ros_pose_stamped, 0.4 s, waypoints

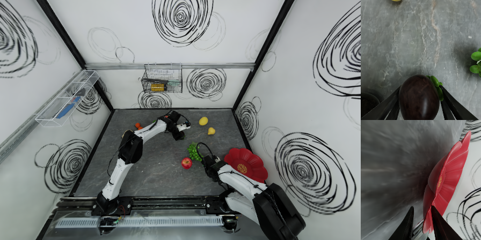R 150 -360 39, 24 -66 -71, 27 -66 70, 35. L 436 -71 34, 14 -45 -88, -94 -33 2, 63. Camera -57 -60 799, 64 -1 -77, -1 -100 0
right_pose: {position: {x: 0.1500, y: -0.3604, z: 0.0389}, orientation: {x: 0.909, y: 0.171, z: 0.060, w: 0.377}}
right_gripper: {position: 0.0351}
left_pose: {position: {x: 0.4360, y: -0.0709, z: 0.0336}, orientation: {x: 0.793, y: -0.557, z: 0.194, w: 0.150}}
left_gripper: {position: 0.0627}

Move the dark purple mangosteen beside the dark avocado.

right_pose: {position: {x: 0.1524, y: -0.3621, z: 0.0353}, orientation: {x: 0.908, y: 0.170, z: 0.068, w: 0.376}}
right_gripper: {position: 0.0341}
left_pose: {position: {x: 0.4409, y: -0.0667, z: 0.0243}, orientation: {x: 0.802, y: -0.546, z: 0.199, w: 0.137}}
left_gripper: {position: 0.0756}
